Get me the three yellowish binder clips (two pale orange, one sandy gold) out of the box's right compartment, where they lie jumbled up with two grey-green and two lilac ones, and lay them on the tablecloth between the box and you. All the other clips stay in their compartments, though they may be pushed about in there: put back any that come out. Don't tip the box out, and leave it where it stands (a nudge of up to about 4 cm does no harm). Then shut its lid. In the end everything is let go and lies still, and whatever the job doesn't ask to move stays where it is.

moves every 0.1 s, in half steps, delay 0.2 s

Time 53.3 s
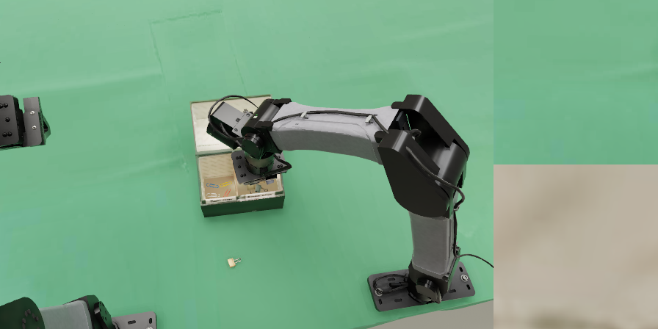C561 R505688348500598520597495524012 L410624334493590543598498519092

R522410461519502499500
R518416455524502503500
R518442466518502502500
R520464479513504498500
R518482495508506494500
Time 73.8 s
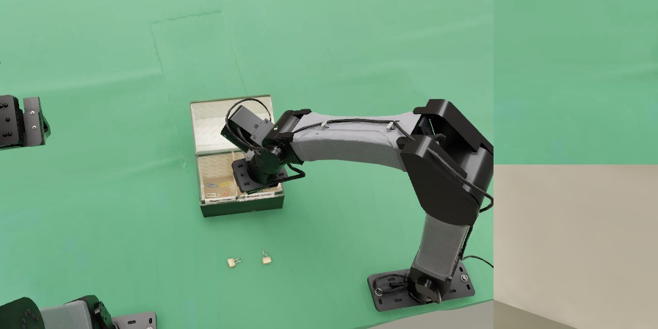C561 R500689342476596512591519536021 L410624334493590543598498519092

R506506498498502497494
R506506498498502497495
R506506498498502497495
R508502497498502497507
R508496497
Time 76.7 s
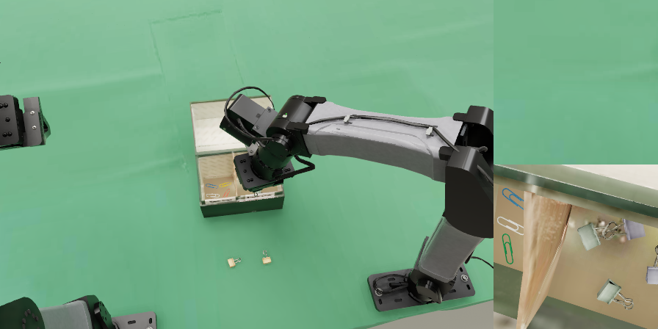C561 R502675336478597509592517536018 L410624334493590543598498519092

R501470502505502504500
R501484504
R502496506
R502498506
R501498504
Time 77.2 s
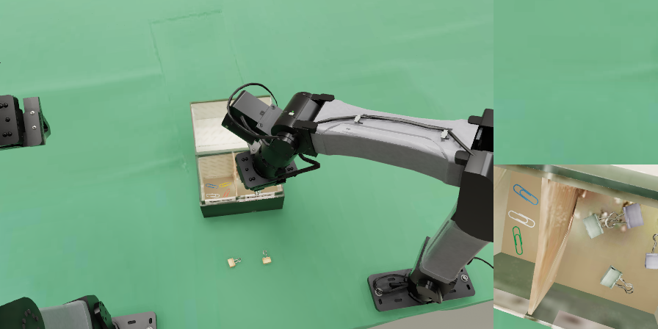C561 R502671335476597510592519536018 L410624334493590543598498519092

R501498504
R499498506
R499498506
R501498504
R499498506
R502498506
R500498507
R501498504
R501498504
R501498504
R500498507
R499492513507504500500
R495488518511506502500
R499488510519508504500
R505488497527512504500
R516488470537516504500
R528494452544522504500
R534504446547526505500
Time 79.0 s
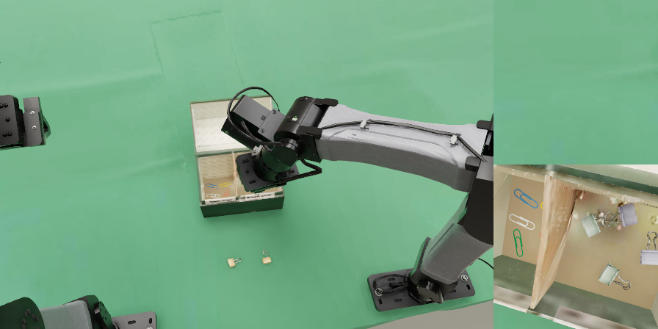C561 R503669333476596517592517534018 L410624334493590543598498519092

R535506452548532507500
R527508482538530506500
R522532500533530502500
R521558506532528498500
R521566506528524496500
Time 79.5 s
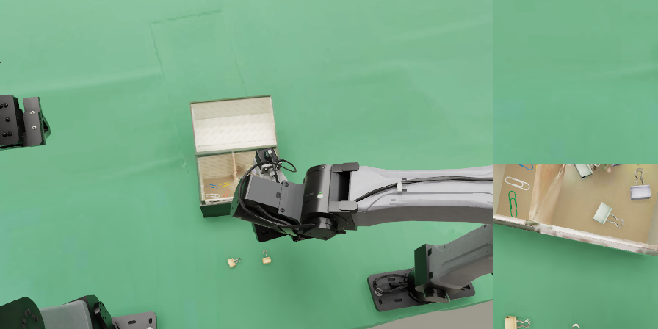C561 R509669318478589539594510531018 L410624334493590543598498519092

R514582503526518495500
R510590515523516499500
R508574519519514499500
R504568517516510502500
R498562516514508503500
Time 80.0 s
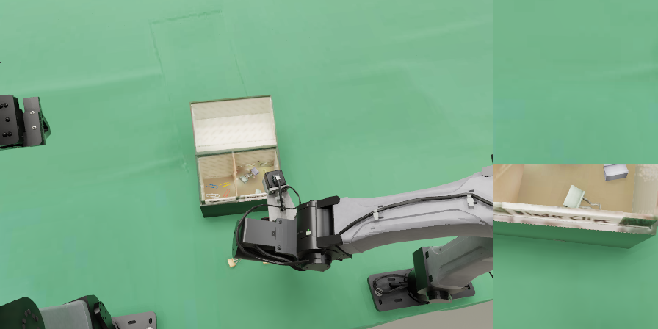C561 R512681316485585551597504523018 L410624334493590543598498519092

R503552515513506501500
R507552514511504498500
R507546514509502499500
R511544512511502498500
R512544511509502496500
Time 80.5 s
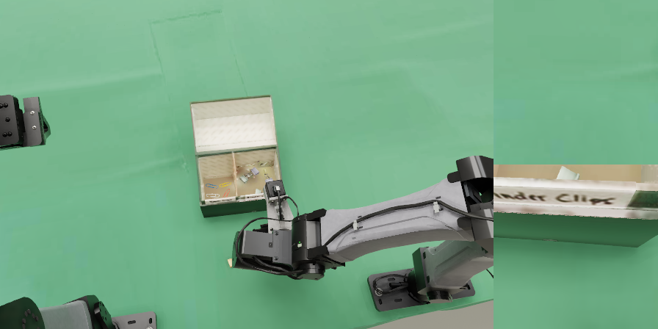C561 R511688316484583554598506520018 L410624334493590543598498519092

R512538511508502494500
R512536511508502494500
R515534512508502494500
R518534512508502494500
R518530512507502493500
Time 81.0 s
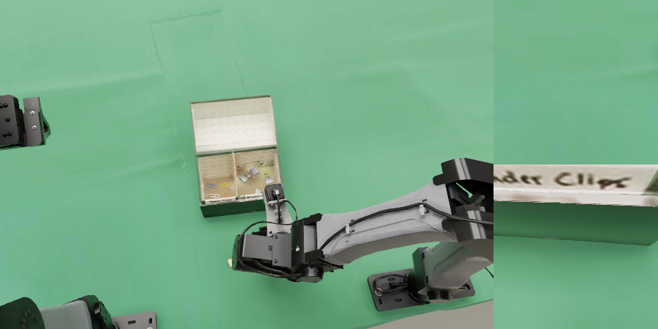C561 R511692316483582554598507520018 L410624334493590543598498519092

R518528512509502492500
R514514507506502494500
R512500504504500495500
R512500504
R511500505
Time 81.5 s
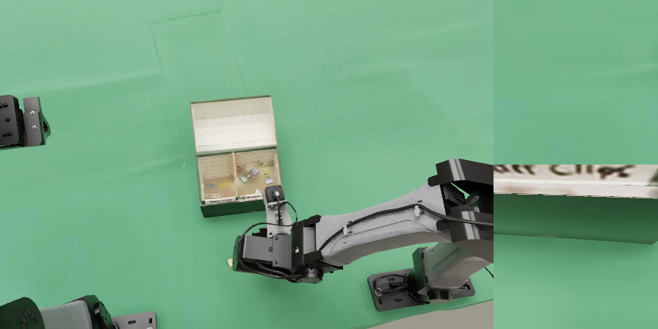C561 R511693316483582554598508520018 L410624334493590543598498519092

R511500505
R511500505
R511500505
R511500505
R511500505
R511500505
R508500504
R508502504
R507504503
R507504503
R507504503
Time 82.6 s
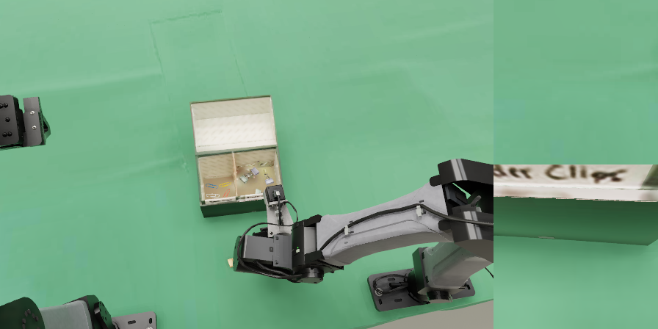C561 R511693317483582555598507520018 L410624334493590543598498519092

R507504503
R507504503
R507504503
R506504501
R506504501
R506504501
R506504501
R507504500
R506504501
R506504501
R504504499
R504504499
R503506501499500503514 L507504507502502496460
R498506501501500504510 L512510514504504492460
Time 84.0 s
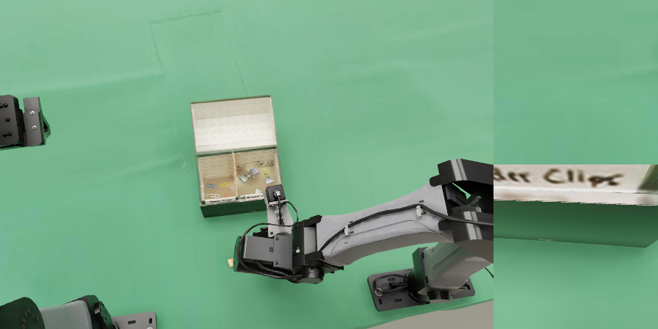C561 R511693317483582555598507520018 L410624334493590543598498519092

R498506501502500506505 L527530530502508482460
R492502503500500507500 L539550544499512474460
R489500502500500507500 L534542540499508477463
R491494501501500504500 L543546546501512473482
R494490502499500503500 L549550549505512468500
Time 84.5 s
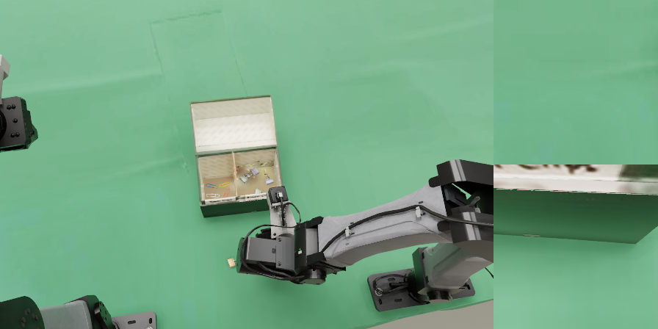C561 R513694317484582555598505520028 L413628336501591542598492516015

R494490502 L550548546505512468500
R487476506 L555552550504514463500
R481466511 L558550555506516462500
R479462512 L557546549506514465500
R471450514 L561548551506514462500
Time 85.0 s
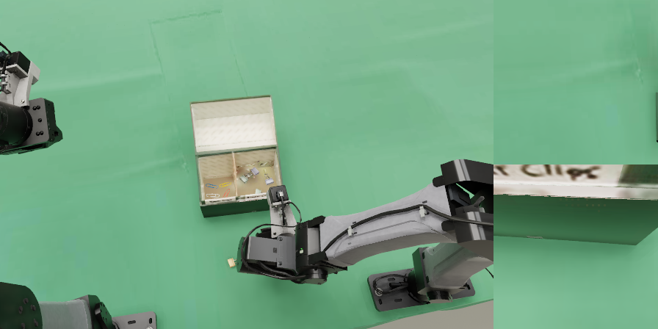C561 R513693317484582555598506520028 L420638342518589541597476510001

R472444519 L562550553507514460500
R476450518 L557546546506514462500
R477462516505498497500 L559548549505514461500
R480474513513498491500 L565548550507516460500
R480482513515498490500 L559542545506514462500
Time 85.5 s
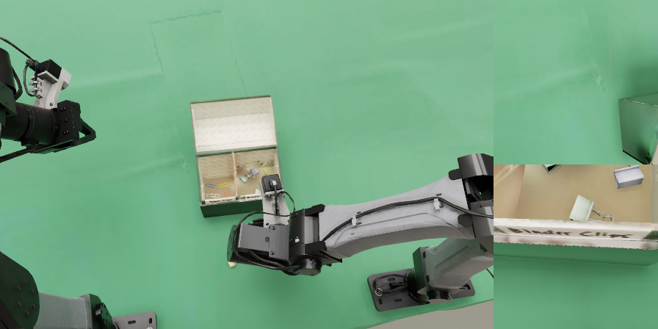C561 R508685319482581556598508519028 L429648350539583540590457502001

R468492514522502497500 L562546545506514458500
R461502509528504503500 L563546547507514457500
R460504508526504507500 L558542540505514461505
R456502510529508512500 L563544540506514458500
R454498514534510516500 L565544543506514455500
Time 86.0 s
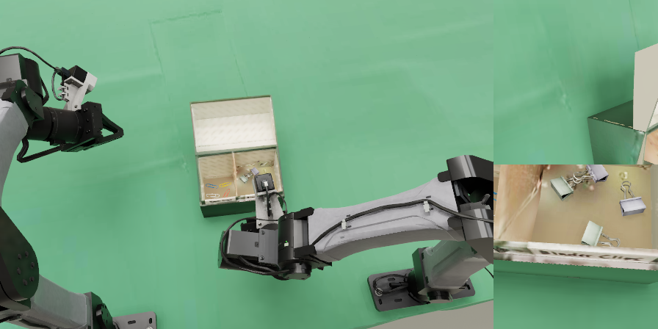C561 R506683320485575565598502521028 L439658358558573537579439495001

R457500512532510515500 L559538538505514461500
R459504511536510514500 L558546536504514456500
R457502512540510517500 L559546535507516452500
R459502511534508516500 L548538525504514459500
R461504509537508516500 L543542522507516460500
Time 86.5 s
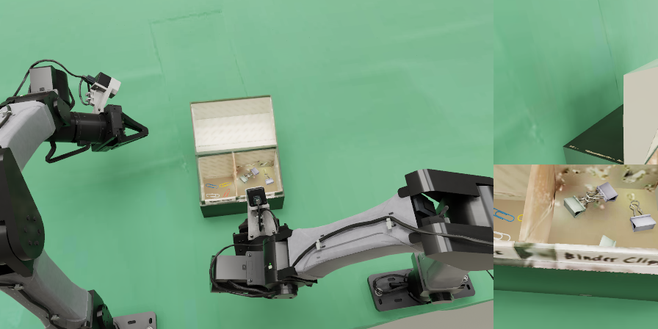C561 R502684320486561578598499519028 L447668365574558534565424490001

R459502511540510517500 L537540519512518456500
R459506511542510516500 L531540518512518456500
R465508512541510514500 L528540513508518458500
R482508524532508508500 L521520506507514467500
R495508532524508503500 L514500503509510474500
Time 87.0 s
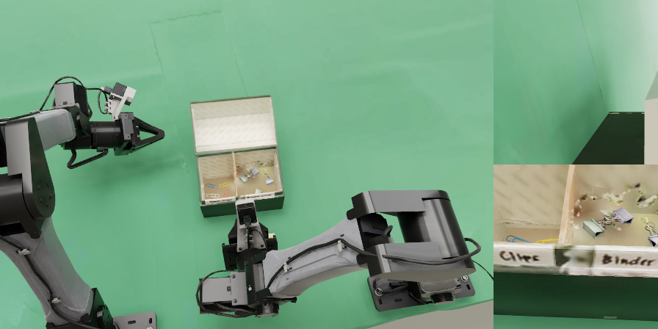C561 R497686321486541590599499516028 L453679370587541529546413484001

R499508532514506500500 L509486503511508483500
R503510529509506499500 L507486503510506486500
R507514529505504497500 L506490501507506488500
R505514526502502496500 L506492501505504489500
R501512523499500498500 L507494500504504492500
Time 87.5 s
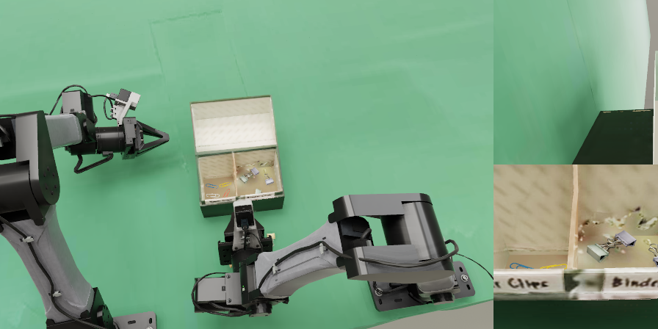C561 R496686324488531594599502513028 L455681370591532527538409482001

R496508522 L507496500504504492500
R493506519497500502500 L506496498502504492500
R493504514 L505496497501504490500
R492504510 L505496497501504490500
R492502503 L507496496501504490500
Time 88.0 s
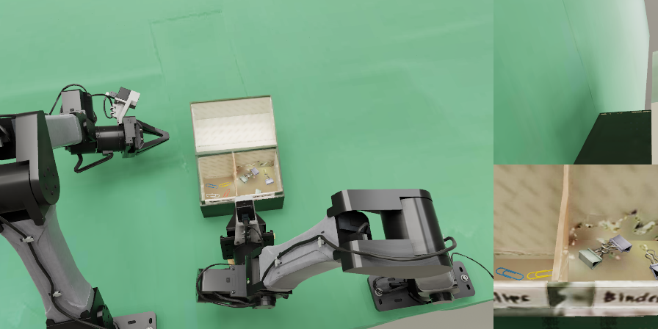C561 R497687328489530595599499512028 L455681371591532528538410480001

R493500497497498502500 L507498496501504490500
R491498494 L507498496501504490500
R491498497 L507498496499504491500
R492498498 L507498496499504491500
R492498498 L507498496499504491500
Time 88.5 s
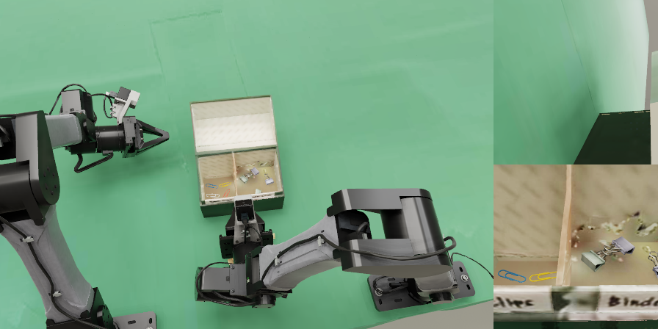C561 R496687328488530595599500512028 L455681371591531528537410480001

R492498498 L507498496499504491500
R492498498 L507498496499504491500
R492498498 L507498496499504491500
R492498498 L505500497500504493500
R493498497 L503500498498502494500
R493498497
R494498499 L500496500
R496498498
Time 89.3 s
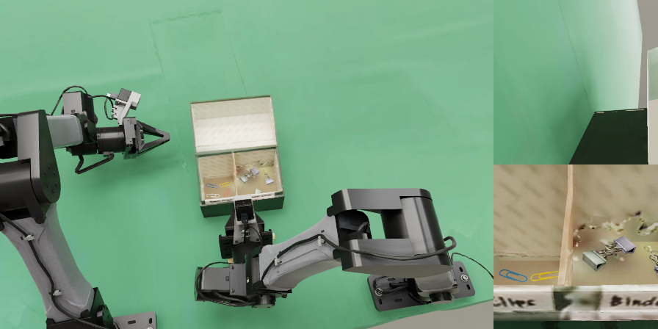C561 R496687328488531594599500512028 L455681371592529526534408480001

R496498498
R496498498
hold
hold
hold
hold
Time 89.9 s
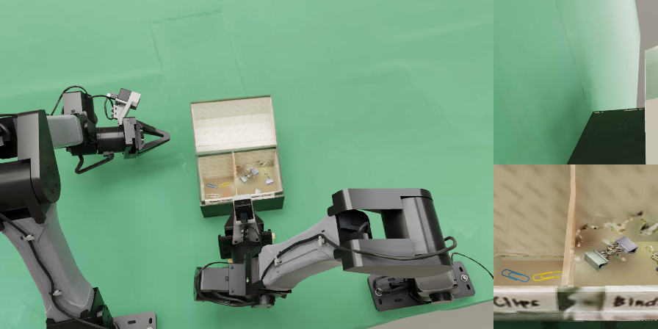C561 R495687328488531594599500513028 L455681371592528526534408480001

hold
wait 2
L510502501503502501500
L518502502
L533498507505500504500
L550492510506498508500
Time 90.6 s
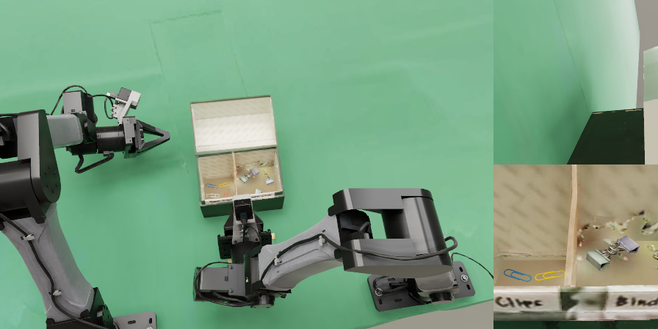C561 R495687327488531594599501513028 L455680371592528526534408479001

L570492511504496507500
L578484520504492507500
L554472524509490506500
L541444540522490507500
L532420548533492509500
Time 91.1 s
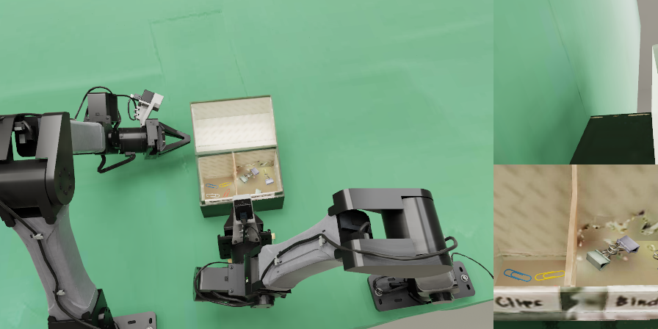C561 R495687327488531594599501513028 L468683371593529522533408479001

L522412536542498516500
L516408523548504521500
L504404509554508524500
L498408497558510526500
L498410487560512525500
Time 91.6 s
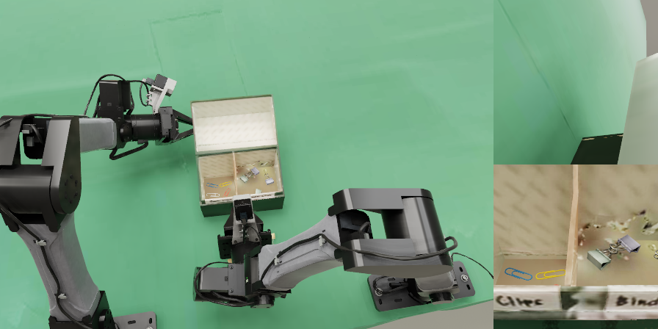C561 R495687327488531594599501513028 L474675375592530524537414465001

L501412480561516527500
L503424469558518526500
L506436458555518525500
L508444451555520525500
L511452445554520527500
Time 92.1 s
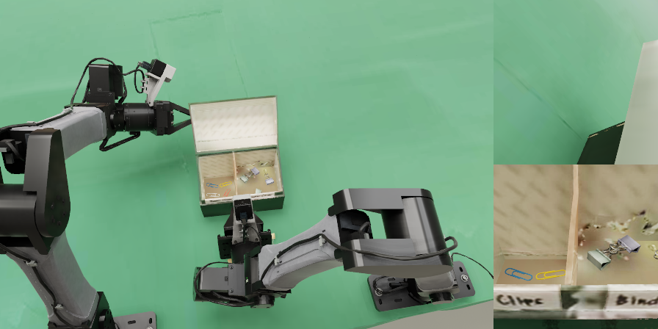C561 R495687327488531594599501513028 L474664372590535526543434438001

L510464440551520526500
L511472437551520526500
L512478435548522525500
L513484433548522525500
L512490432548522525500
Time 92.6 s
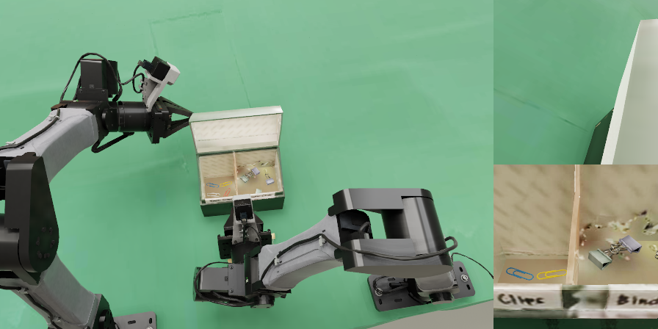C561 R495687327488531594599501513028 L475656365588538526541464416001

L512496432548522525500
L510502440542518523500
L508506451535516520500
L506508458529512519500
L503508462527510516500
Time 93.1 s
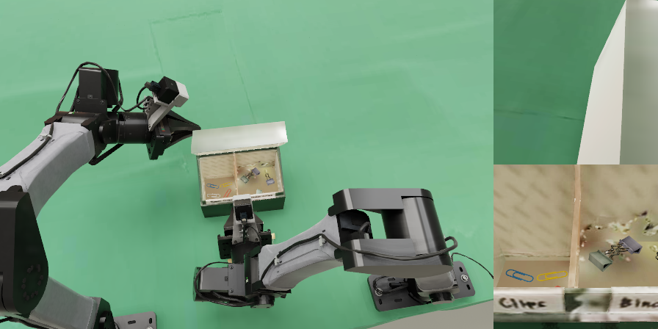C561 R495687327488531594599501513028 L477653355587541526530495405001

L502508463527508516500
L503510464527508516500
L502508470530508516500
L502508474533508517500
L503514469539510519500
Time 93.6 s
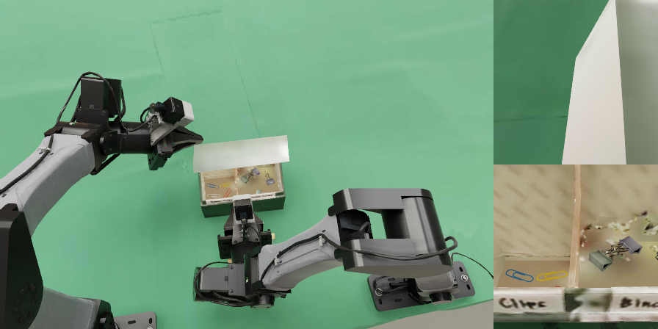C561 R495687327488531594599501513028 L478654350587543525521512403001

L503520462546514522500
L502526460552518523500
L501528466554518524500
L499530474554518524500
L500532478554518524500
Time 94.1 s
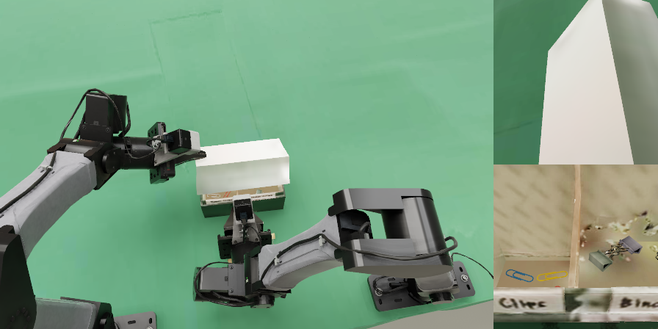C561 R495687327488531594599501513028 L480658342586546524508534406001

L498536487545514520500
L496540491534510518500
L493530497523504513500
L494532502517500511500
L494536502508496509500
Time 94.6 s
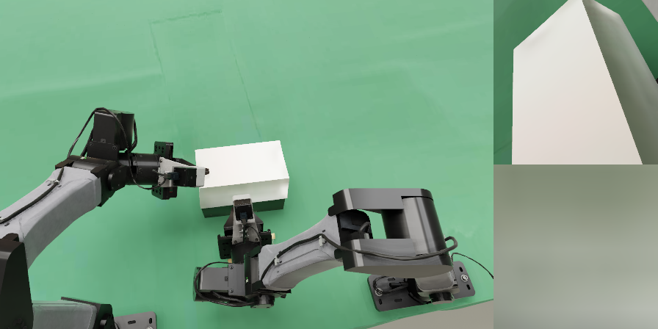C561 R495687327488531594599501513028 L481665338584548523492554416001

L496538501504496507500
L494534499502494506500
L494534499502494506500
L493534497498494508500
L492536496497494509500
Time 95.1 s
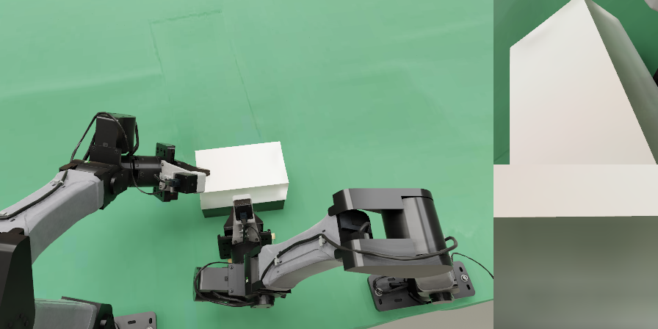C561 R495687327488531594599501513028 L481667338585547524490559420001

L491526494493494504500
L493514493488494501500
L493516493489494502500
L494516492489494502500
L494516492489494502500
L494516492489494502500
L493516493489494502500
L494516492489494502500
L494516492489494502500
L494516492489494502500
L494516492489494502500
L494516492489494502500
L494516492489494502500
L494516492489494502500
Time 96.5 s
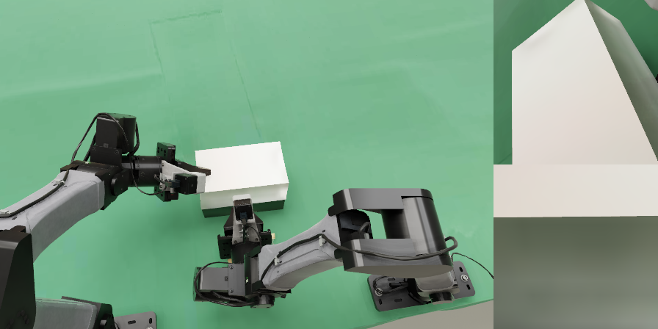C561 R495687327488531594599501513028 L481667339585546524490560420001

L494514492492496503500
L494514492495496503500
L494514494
L494514494
L494510494495496503528
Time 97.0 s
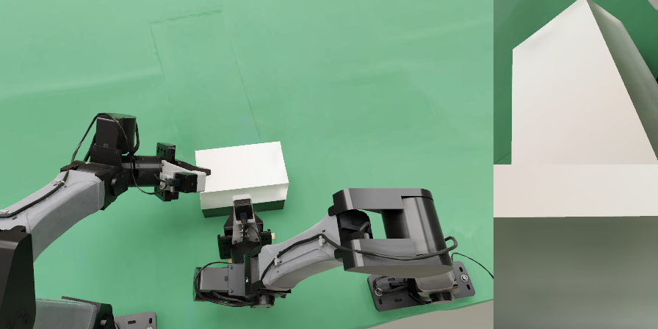C561 R495687327488531594599501513028 L481667339585546524491558419001

R501500497 L493506493495496503528
R503496486 L491498487486494504515
R504492473 L489490483479492504500
R508476461 L482466483473490503500
R516462456498500497500 L475442488472486502500
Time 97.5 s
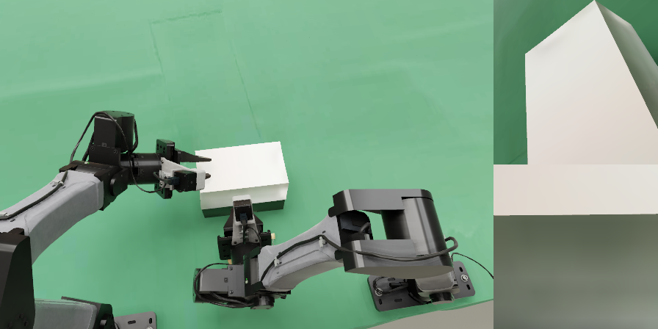C561 R495686326487532594599502513028 L482665339586544525492560421028

R525446459487502494500 L457424497474482501500
R533432463478502493500 L443416502474480498500
R537428468467502493500 L430422499473480496500
R539432469460502491500 L424432491468482492500
R538462477467502486500 L447446485477492491500
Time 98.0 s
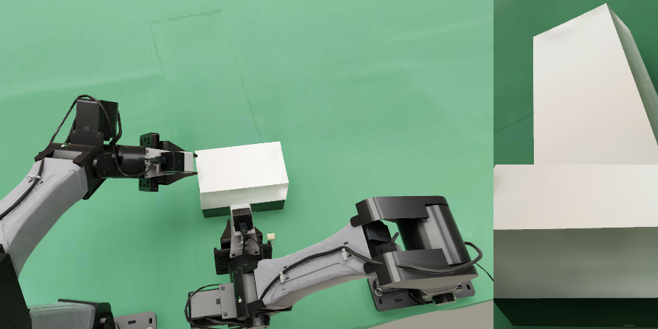C561 R494676317484537591599506515028 L474658339583551525501542409029

R537470473463500484500 L450450483478494488500
R538470470459498482500 L446454483476496485500
R533476473466498484500 L453456488484496487500
R530460470462498489500 L458454487488498486500
R534458468459498489500 L466456482490500485500
